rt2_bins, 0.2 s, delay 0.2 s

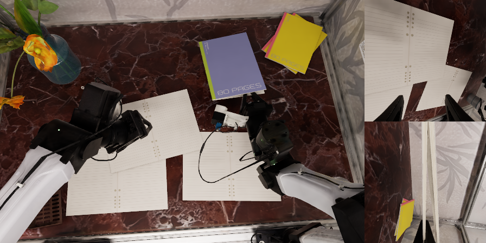R 409 -202 135, 98 6 -17, 17 2 99, 2. L 311 98 142, 23 -44 -87, 31 -81 50, 55. Camera 154 8 758, 27 -3 -96, -6 -100 2

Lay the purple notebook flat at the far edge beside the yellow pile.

0 150 121 114 128 135 121 255 128 155 107 146 137 117 135
